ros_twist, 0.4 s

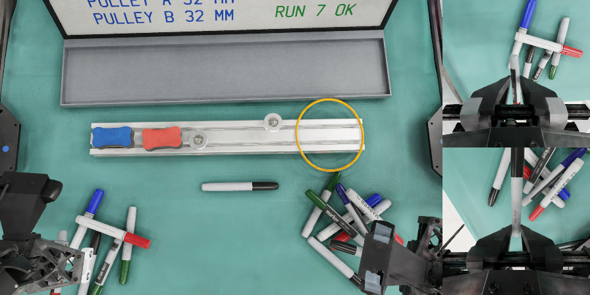R -203 -287 80, 1 -1 -100, 97 -25 1, 12. L -187 265 83, 2 1 -100, -7 -100 -1, 14. Camera -130 1 681, 20 0 -98, 0 -100 -1

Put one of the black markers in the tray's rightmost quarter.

right_twist: {linear: {x: 0.002, y: 0.000, z: -0.001}, angular: {x: -0.01, y: -0.01, z: -0.94}}
right_gripper: {position: 0.000}
left_twist: {linear: {x: 0.012, y: -0.108, z: 0.001}, angular: {x: 0.01, y: -0.03, z: 0.02}}
left_gripper: {position: 0.000}
